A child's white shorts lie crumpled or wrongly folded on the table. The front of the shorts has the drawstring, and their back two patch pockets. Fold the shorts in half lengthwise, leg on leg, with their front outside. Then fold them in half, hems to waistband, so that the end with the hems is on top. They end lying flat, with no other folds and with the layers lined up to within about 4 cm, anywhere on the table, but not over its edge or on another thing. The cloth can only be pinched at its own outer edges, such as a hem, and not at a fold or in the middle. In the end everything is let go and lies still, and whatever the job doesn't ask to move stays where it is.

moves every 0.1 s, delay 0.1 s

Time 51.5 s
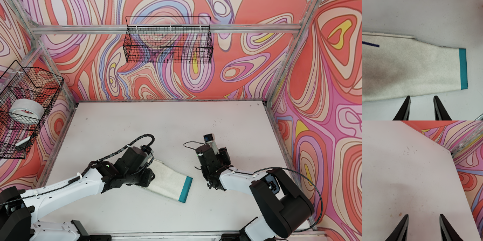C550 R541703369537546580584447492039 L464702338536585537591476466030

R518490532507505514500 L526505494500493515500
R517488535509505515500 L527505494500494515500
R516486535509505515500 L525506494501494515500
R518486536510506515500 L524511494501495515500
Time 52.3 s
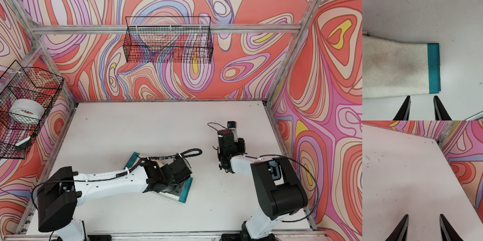C550 R561704383546549574588463469039 L489705329520592532593492464030

R492487514507497506500 L501516502503495510500
R490487513506497505500 L505518502503496510500
R491487513506497505500 L505519502503497509500
R491487513506497505500 L502516502503498509500
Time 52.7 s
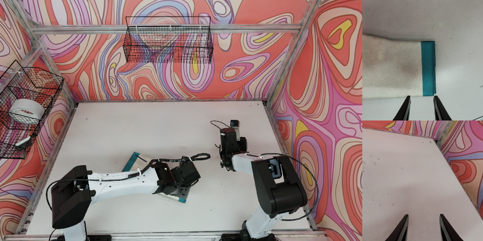C550 R562704384546550574588466468039 L493708328515594531594496466030

R493489511505497504500 L500513504504497508500
R495493507504498502500 L500512504504497508500
R497496503 L499512504504497507500
R499498501 L499513503504498508500
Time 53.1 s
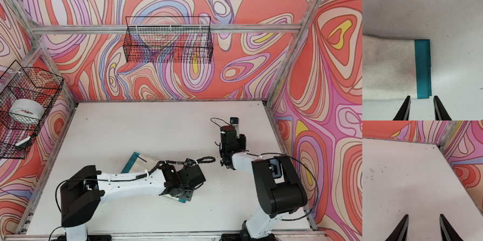C550 R560701387543548577590471468039 L496710326513594530594498465030

L498514504504498508500
L497512505504498507500
L495510505504497507500
L493508506504497506500
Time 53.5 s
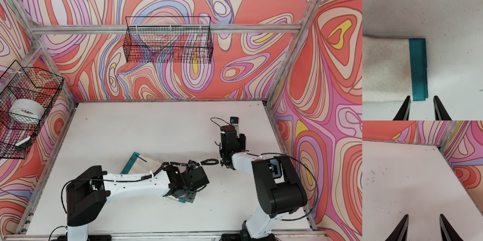C550 R560701387542547578590471468039 L498712326512595530594499465030

L493507506505497506500
L493508506505498506500
L493508506504498506500
L493508505504498505500
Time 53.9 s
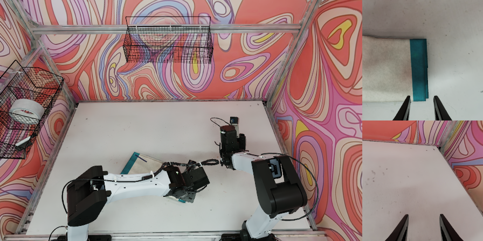C550 R560701387542547578590472468039 L498712326510594531594501466030

L495505504503498504500
L497501503
hold
hold
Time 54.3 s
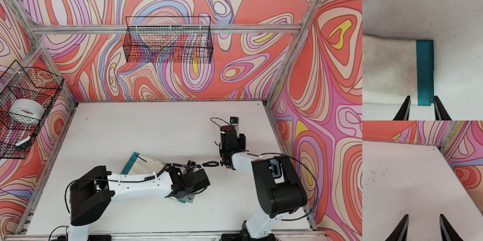C550 R559701387542547578590472468039 L496714327506594534594506468030

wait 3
L504506498
L507512497
L509515497499499500500
L509513498
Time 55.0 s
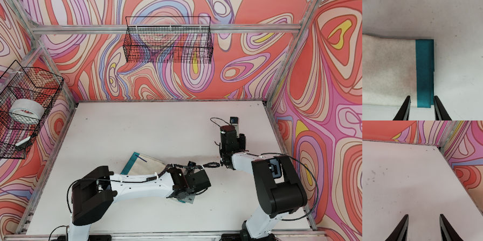C550 R559701387542547578590471468039 L496716327504594534594507468030

L509508499
L507505500501499497500
L506505501501499497500
L505507501
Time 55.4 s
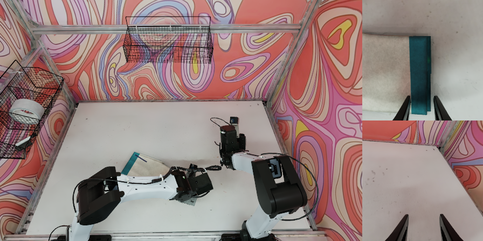C550 R560701387542547578590471468039 L498719326504594533595507468030

L502511501
L500511500
L499509500
L497507499
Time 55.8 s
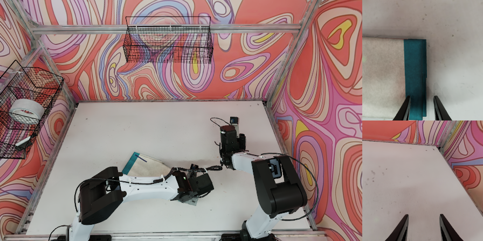C550 R560701387542547577590471468039 L500720327506594534595505469030

L496507499
L495507498
L495507498
L496506498
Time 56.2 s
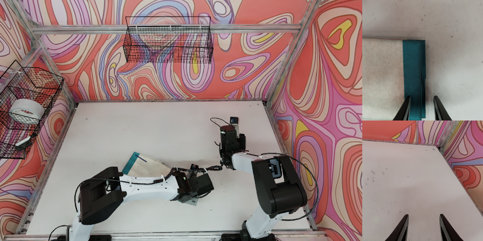C550 R560701387542547577590471468039 L500721327506594534595505469030

L498503499
hold
L500501500500500500471
L499501499499500500471
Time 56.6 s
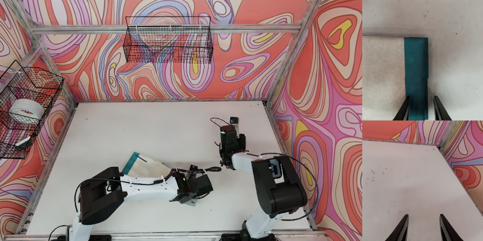C550 R560701387542547577590471468039 L499722327505594535595506469021

L499501498499500500488
L498501500499500501489
L498501500499500501489
L498501499499500500489
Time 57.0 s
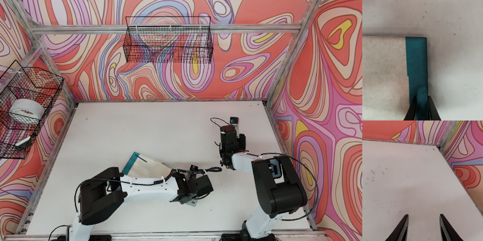C550 R560701387542547577590471468039 L499722326506593535595506469012

L498501499
L499501499
L498501498
L499501498
L499501498
L498500498
L498501498
L498501498
L499500498
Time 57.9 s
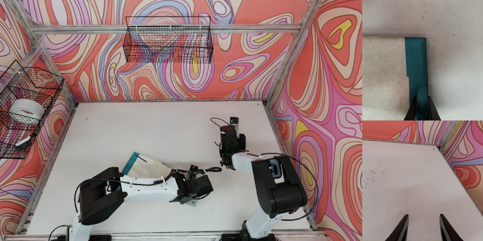C550 R560701387542547577590471468039 L500722326507593535595505469012

hold
L500500499496500493490
L500499499494500486490
L500498499492501481490
L501497500491500478490
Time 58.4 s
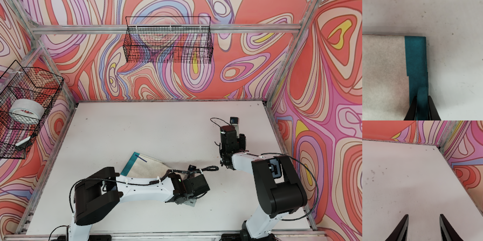C550 R560701387542547577590471468039 L499721326514593533595497469012

L502496500491501478490
L502494500491501478490
L502473500493501484490
L501452500495501489490
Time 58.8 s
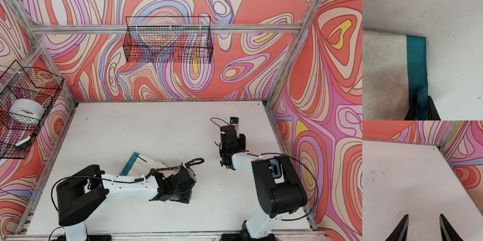C550 R560701387542547577590471468039 L498721326535591524592473471012

L497435503497501490490
L498421510499501485490
L490416520500500481490
L482420524500501480490
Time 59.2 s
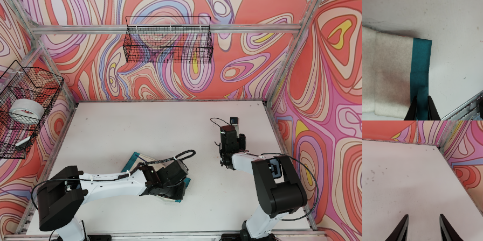C550 R560701387542547577590471468039 L493709325540590516590465474012

L474428524500502481490
L469434522500504483490
L469446518501505485490
L471456516502506486490
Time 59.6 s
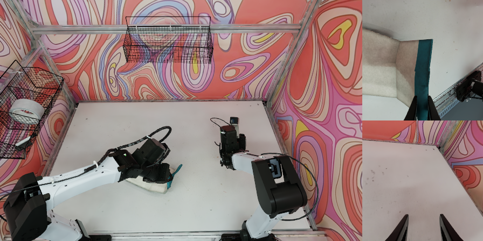C550 R560701387542547577590471468039 L481692332552584514585451480012

L477462514503507487490
L488470509504507490490
L491475508505506491490
L492475509506505491490
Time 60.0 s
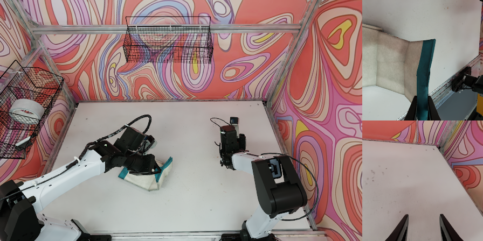C550 R560701387542547577590471468039 L472687336558581509581444481012

L490475512506504490490
L490476513507503491490
L493478510507503492490
L495479508507504493490
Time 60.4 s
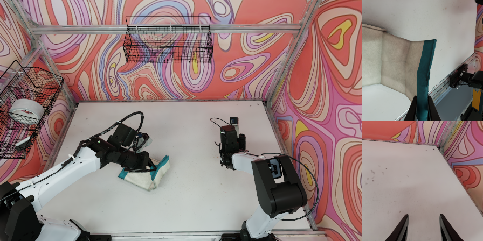C550 R560701387542547577590471468039 L467686338562578507578440481012

L496479508507503493490
L496479509508503494490
L496479510508502494490
L496479510508502494490
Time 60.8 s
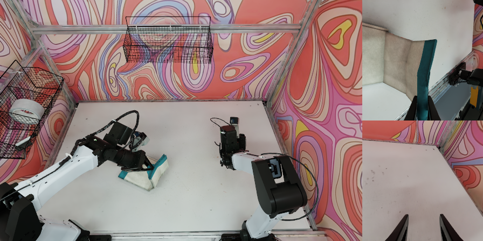C550 R560701387542547577590471468039 L465686338564577505576438481012

L499480509508502494490
L502480508508502495490
L503480507508502495490
L503480508508501495490
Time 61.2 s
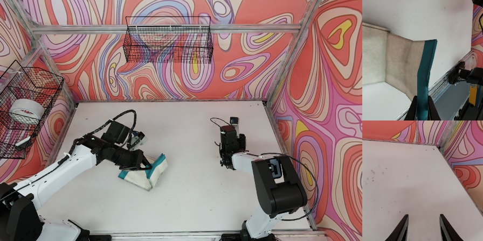C550 R560701387542547577590471468039 L463685339565576504575437481012

L503480508509501495490
L503482509508501496490
L504485508507500497490
L504489508505500498490
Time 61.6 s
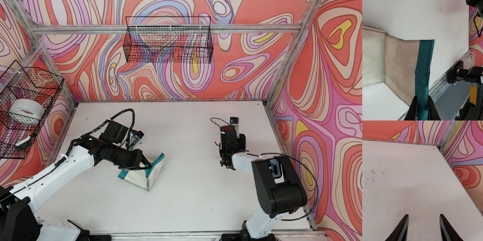C550 R560701387542547577590471468039 L463683339566574506574436478012

L503493506504500498490
L502495504
L501498502
hold
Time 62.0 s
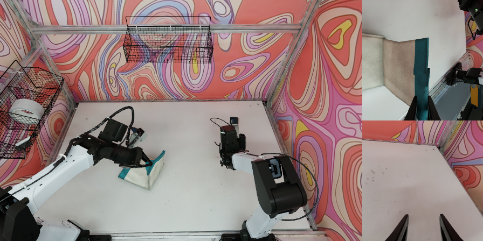C550 R560701387542547577590471468039 L464681340568573509572436475012

hold
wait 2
L485501504499500499490
L471503508498500497490
L460504510497500496490
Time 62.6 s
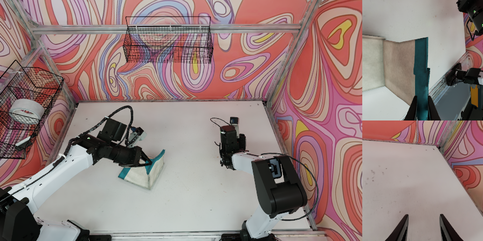C550 R560701387542547577590471468039 L462681342569572510572435475012

L472505502497503497490
L475509498495505496490
L473513500494506495490
L467517503493505494490
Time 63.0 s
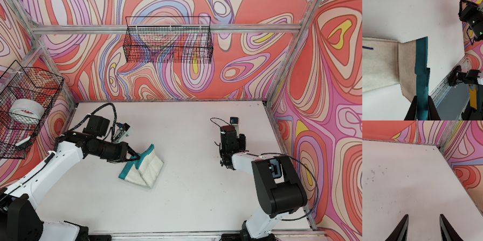C550 R560701387542547577590471468039 L450680347571569513570432476012

L465524505493504495490
L470527502493506494490
L472528502494506494490
L483521498494505494490
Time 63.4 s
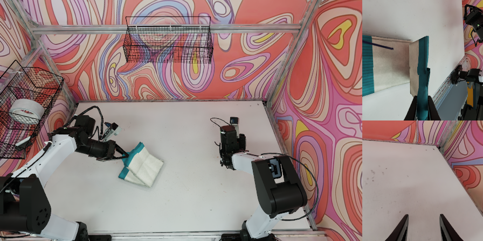C550 R560701387542547577590471468039 L438686352574567511567429478012

L485524497494505494490
L485527498494505493490
L481532500493503492490
L485528498493502493490
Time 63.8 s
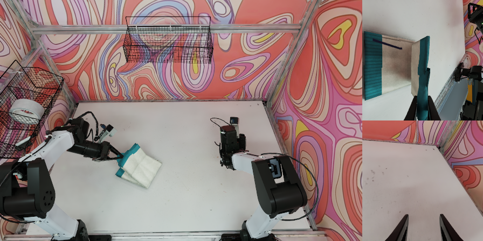C550 R560701387542547577590471468039 L430693355577564509564427477012

L493524494494503494490
L499521493495503494490
L500523493494502494490
L499523493493501494490
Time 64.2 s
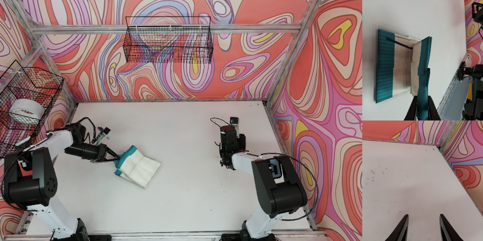C550 R560701387542547577590471468039 L426700357578562508561425475012

L499522491492500495490
L501520490492500495490
L502519489492500495490
L502519487491500495490
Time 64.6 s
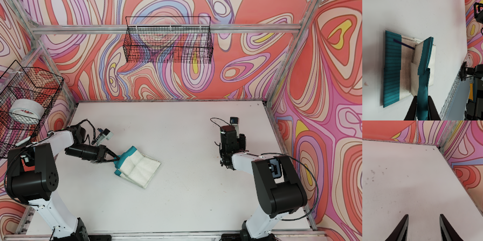C550 R560701387542547577590471468039 L425704358579560508560424474012

L502519486490500495490
L501519486490500495490
L502517486490500496490
L503515486491500496490
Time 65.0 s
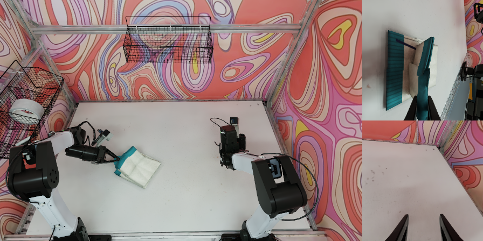C550 R560701387542547577590471468039 L424706359581559508559423474012

L503514486491501498490
L503514485491501498490
L503514485490500498490
L503514485490500498490
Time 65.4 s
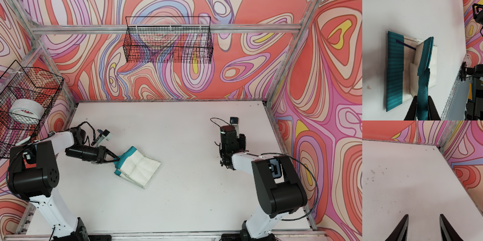C550 R560701387542547577590471468039 L424706359581558508558423474012

L502513486491500498490
L500511489493501500490
L499509493496501502490
L498507496498501503490
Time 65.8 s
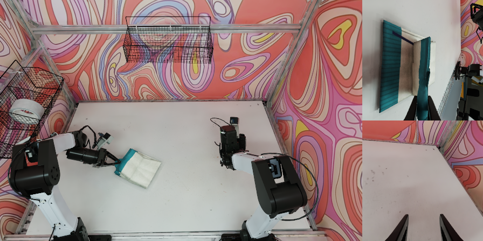C550 R560701387542547577590471468039 L425708356584555505554418480012

L498505497499501503490
L498505498499501503490
L498505498499501503490
L498504498
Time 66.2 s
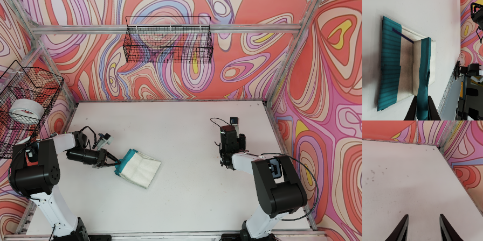C550 R560701387542547577590471468039 L426708356584555504554418481012

L499504499
L499504499
L499503499
L499503499
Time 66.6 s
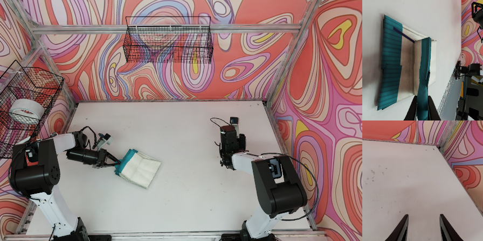C550 R560701387542547577590471468039 L425709356583555504555419481012

L499503499
L499502499
L499502499
L499502500
L499502500
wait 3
L497502503500502501490
L496502506500504500490
L495502509501505500490
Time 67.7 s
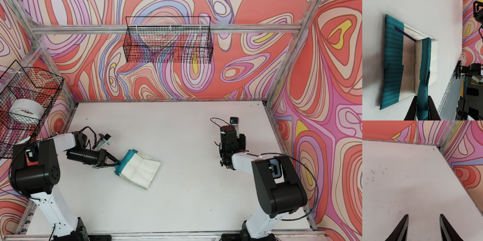C550 R560701387542547577590471468039 L425709356583556503555419481012

L495502509502506501490
L495502509503506502490
L494502510504506502490
L494502509504506502490
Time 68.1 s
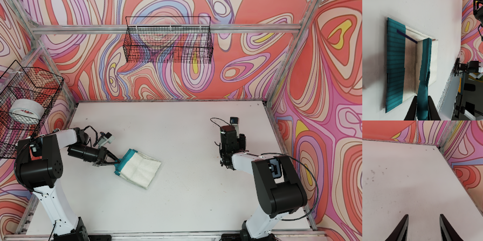C550 R560701387542547577590471468039 L424710358584555498553418481012

L495502507504504502490
L496502505505503502490
L497502504505502502490
L497502505505502502490
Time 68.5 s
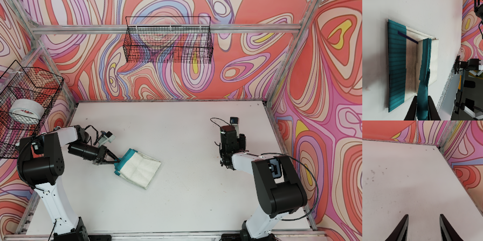C550 R560701387542547577590471468039 L424710358583555495553418480012

L497502506505502501490
L497502506505501501490
L497501506505501501490
L497501506504501501490
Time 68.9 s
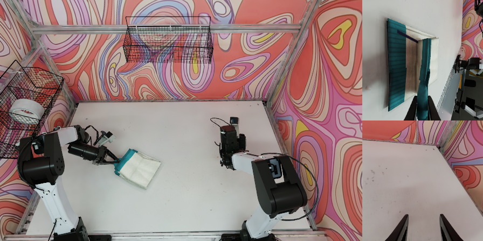C550 R560701387542547577590471468039 L424710358583555494553418479012

L497501505504500501490
L497501505504500501490
L498501504503500501490
L498501504503500501490
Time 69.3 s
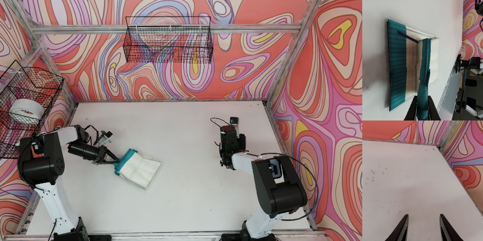C550 R560701387542547577590471468039 L424710358583555494553418479012

L498501504503500500490
L498501504503500500490
L498501505
L498501504
L499501504
L499500504
L499500503
L499500503
L499500503
L500500503
L500500502
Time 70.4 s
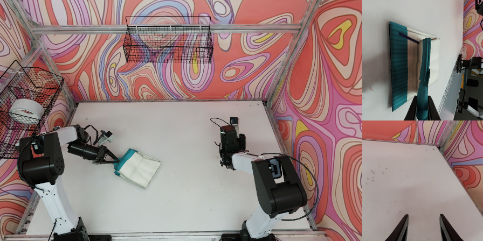C550 R560701387542547577590471468039 L423710359583556495553419477012

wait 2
L500500502501500500540
L500500502501500500540
L502494501500498497538
L507481499498496491511
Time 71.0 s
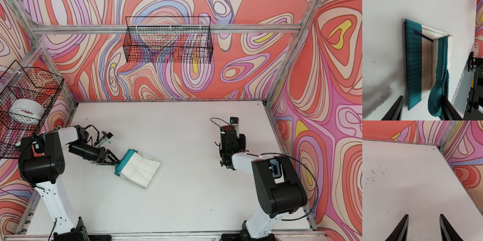C550 R560701387542547577590471468039 L420715360577564494560425472052

L501472500498496490505
L495466500498495489500
L493455500497495489500
L496449498496496489500
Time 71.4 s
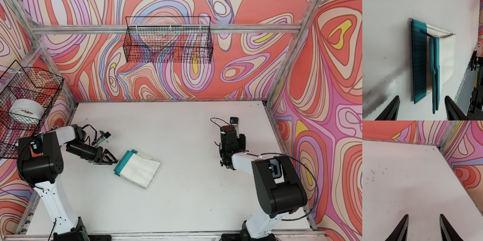C550 R560701387542547577590471468039 L416714361576565495561427471059

L510441496495497488500
L522435494495497488500
L538426493495496488500
L536434494497495488500
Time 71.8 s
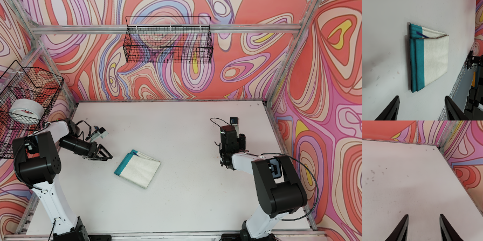C550 R560701387542547577590471468039 L414707362576565494561426472059

L545427496497495488500
L535440496496493487500
L528450497496493486500
L521459495496493486500
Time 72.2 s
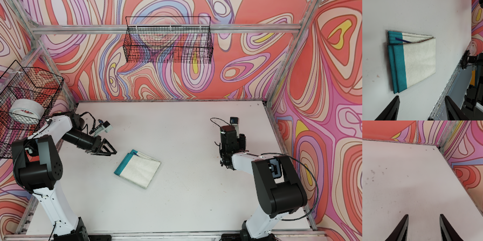C550 R560701387542547577590471468039 L421697362574567493562428470059

L519463496496493486500
L518463496497494486500
L518464497498494486500
L516466498499495487500
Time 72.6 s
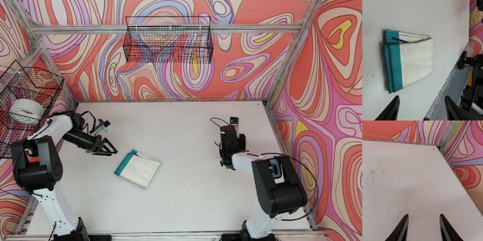C550 R560701387542547577590471468039 L422695361575566493562426473059

L514472499499495488500
L512481500499497490500
L509489501499498492500
L506494502500498494500
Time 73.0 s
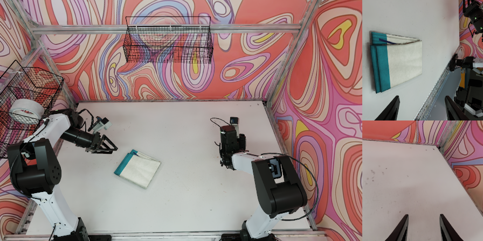C550 R560701387542547577590471468039 L424688360580560495558422476059

L504497503501499496500
L502500503
L500502502
L499503501
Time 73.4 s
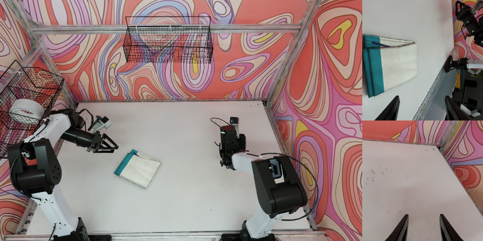C550 R560701387542547577590471468039 L426686360582557496554419477059

L499503501
L499503501
L499503501
L499503501
L499503500
L499503500
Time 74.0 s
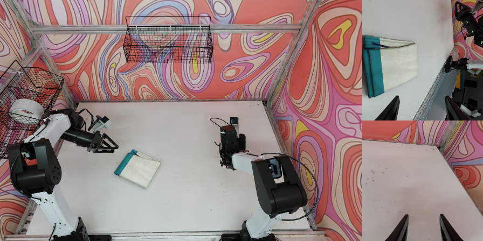C550 R560701387542547577590471468039 L426686361582556497554419476059

L499503500
L499502499
L500502499
L500502499
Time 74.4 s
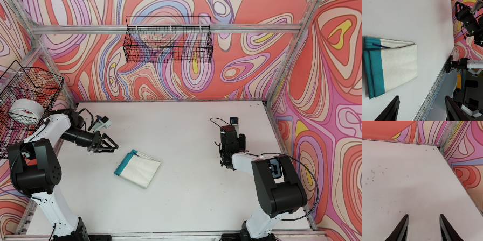C550 R560701387542547577590471468040 L426686361582557497554420475059

L499502499
L499502499
L500502499
L500502499
